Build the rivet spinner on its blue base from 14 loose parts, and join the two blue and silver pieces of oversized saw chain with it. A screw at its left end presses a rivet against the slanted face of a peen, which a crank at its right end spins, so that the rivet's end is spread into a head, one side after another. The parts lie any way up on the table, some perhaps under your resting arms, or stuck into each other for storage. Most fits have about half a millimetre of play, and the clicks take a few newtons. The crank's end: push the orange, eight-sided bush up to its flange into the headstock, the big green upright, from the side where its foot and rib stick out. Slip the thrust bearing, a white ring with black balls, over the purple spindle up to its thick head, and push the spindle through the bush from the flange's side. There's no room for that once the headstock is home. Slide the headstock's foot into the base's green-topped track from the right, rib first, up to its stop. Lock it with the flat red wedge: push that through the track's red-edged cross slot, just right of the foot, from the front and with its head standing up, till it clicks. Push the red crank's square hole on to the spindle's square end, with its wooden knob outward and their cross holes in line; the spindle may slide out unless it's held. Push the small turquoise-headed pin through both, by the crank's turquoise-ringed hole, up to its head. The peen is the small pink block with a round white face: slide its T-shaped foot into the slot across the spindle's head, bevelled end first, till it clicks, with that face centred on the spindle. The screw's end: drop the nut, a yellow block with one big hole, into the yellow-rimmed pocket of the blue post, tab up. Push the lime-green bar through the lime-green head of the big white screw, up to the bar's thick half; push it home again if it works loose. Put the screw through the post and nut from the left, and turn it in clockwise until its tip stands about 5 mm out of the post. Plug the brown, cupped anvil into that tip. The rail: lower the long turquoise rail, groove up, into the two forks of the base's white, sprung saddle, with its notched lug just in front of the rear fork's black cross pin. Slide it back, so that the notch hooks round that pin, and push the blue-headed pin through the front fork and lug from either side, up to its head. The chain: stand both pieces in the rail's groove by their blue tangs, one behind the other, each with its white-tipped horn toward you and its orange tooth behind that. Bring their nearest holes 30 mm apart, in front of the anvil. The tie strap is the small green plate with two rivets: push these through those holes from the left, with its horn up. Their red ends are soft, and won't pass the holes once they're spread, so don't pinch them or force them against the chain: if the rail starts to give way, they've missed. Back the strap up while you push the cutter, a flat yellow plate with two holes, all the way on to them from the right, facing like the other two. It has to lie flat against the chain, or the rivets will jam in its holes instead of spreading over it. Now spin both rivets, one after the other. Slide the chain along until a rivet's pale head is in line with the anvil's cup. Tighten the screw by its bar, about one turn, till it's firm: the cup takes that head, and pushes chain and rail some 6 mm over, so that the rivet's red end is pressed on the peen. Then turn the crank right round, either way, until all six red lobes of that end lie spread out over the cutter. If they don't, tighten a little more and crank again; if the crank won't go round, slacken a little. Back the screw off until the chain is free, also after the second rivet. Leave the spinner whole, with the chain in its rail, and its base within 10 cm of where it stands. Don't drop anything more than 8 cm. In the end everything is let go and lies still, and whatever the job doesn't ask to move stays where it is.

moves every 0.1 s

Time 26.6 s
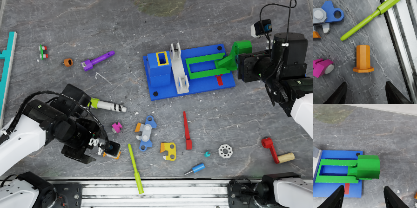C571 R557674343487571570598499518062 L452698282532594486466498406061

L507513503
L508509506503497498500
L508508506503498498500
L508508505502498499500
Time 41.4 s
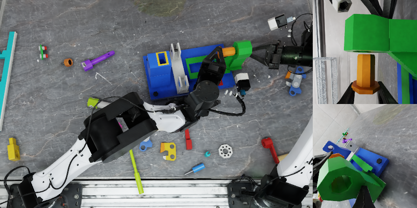C571 R564689354408531525539566564000 L541683352535501594502600498036

L501494499
L501494499
L501495500
L501496500
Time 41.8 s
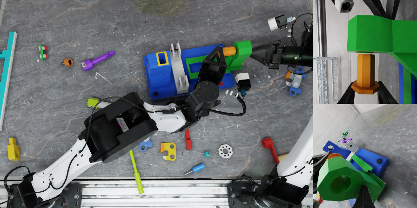C571 R564689354408531525539566564000 L541682352535500594503600499036

L500498500
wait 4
L501500500
L503501500
L503501500
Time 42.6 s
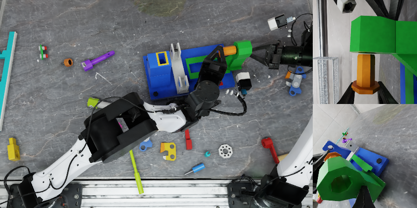C571 R564689354408531525539566564000 L542681352535499594504600500036

L503501500
L501504500
L500505501
L500505501
L500505501
L500505501
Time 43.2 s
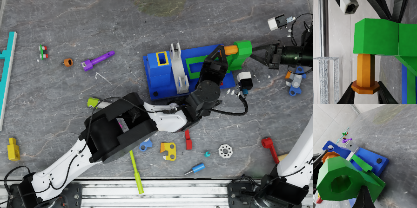C571 R564689354408531525539566564000 L542680352535498594504600500036

L500504501
L500504501
L500502500
hold
